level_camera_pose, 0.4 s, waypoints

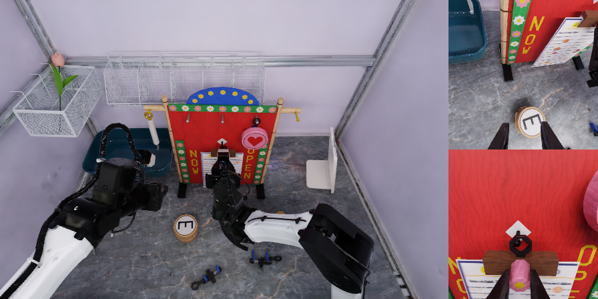R 7 580 476, 0 -3 100, 100 0 0, 18. L -173 571 358, 29 67 68, 96 -19 -21, 32. Camera 817, 1 75 67, 100 -2 0
R502645369500497600600500500018 L457643340529567568596481479032

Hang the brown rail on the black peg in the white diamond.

R500645373499497600600500501005 L457643339529567568596481479032
